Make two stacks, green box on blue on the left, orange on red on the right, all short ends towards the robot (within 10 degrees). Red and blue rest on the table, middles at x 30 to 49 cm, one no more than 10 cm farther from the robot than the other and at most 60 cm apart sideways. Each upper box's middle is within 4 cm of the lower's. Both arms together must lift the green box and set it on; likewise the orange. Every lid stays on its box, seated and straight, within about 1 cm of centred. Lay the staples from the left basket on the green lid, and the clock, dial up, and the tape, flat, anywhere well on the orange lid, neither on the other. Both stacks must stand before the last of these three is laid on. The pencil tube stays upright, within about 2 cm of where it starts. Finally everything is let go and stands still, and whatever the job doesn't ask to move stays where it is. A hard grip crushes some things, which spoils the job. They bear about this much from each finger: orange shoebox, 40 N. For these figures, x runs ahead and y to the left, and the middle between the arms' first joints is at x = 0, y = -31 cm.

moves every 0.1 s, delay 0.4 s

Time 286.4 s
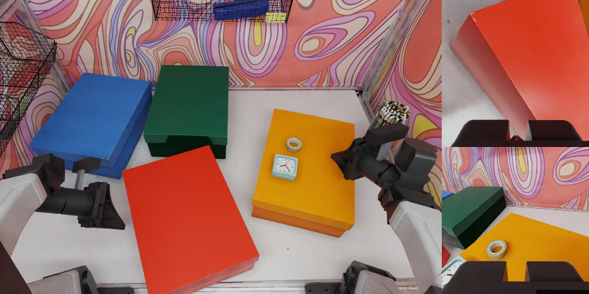C553 R572652361461533586592518535000 L439667319567571519574437474000

R513472511498512509500 L503476523510514499500
R515472511496513511500 L507476524508515498500
R517473511494516512514 L511476531509517497514
R518473512494517513505 L514479535510517497505
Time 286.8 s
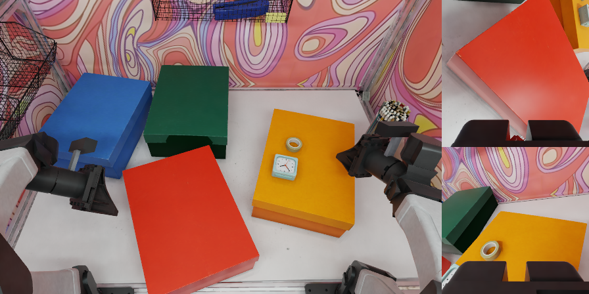C553 R575652361467540586593531521000 L437657325569571516570440461000

R518473512494517513505 L519484535509517496505
R519474512493518513500 L522487536509517496500
R518474512494517512510 L526491535509517496509
R519474513494517511506 L529493535509516496506
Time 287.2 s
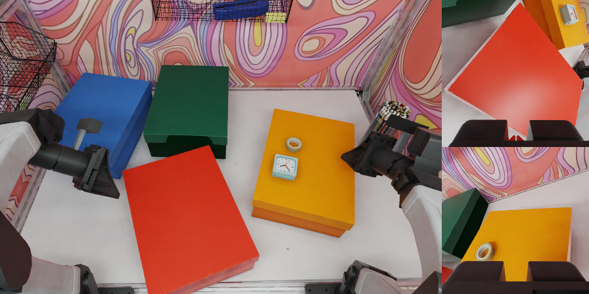C553 R579651360474550583589546500004 L440650334572569508561443445004

R516474514498513507500 L523495525507512496500
R516475514498513507506 L525496524507511496508
R516476512497514508506 L528497527508512496508
R515477513499512506505 L526497524507510497505
